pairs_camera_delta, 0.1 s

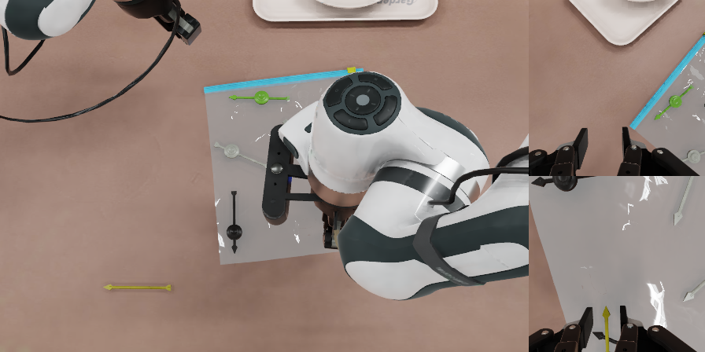R 99 60 881, 2 35 93, 10 -93 35, 33. L -124 -213 872, 20 16 97, 74 63 -25, 40. Camera 865, -2 -35 -94

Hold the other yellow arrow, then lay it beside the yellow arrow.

R: position x=+0 y=+0 z=+0 rotation rx=+0.0 ry=+0.0 rz=+0.0 grip=-33 | L: position x=+0 y=+0 z=+0 grip=-1
